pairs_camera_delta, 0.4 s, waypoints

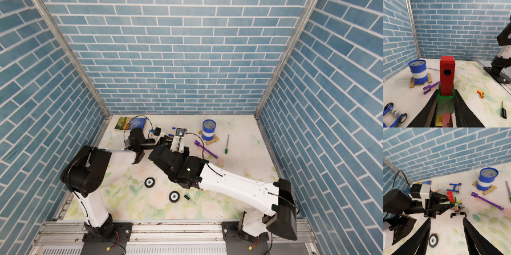R -77 82 621, -17 -34 92, 96 15 23, 58. L -88 81 746, 100 -4 7, 8 74 -66, 26. Camera 801, 1 -64 -77

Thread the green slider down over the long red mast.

R: position x=+0 y=+0 z=+0 rotation rx=+0.0 ry=+0.0 rz=-0.1 grip=+1 | L: position x=+1 y=+5 z=+4 rotation rx=+1.7 ry=+0.9 rz=+0.0 grip=-1
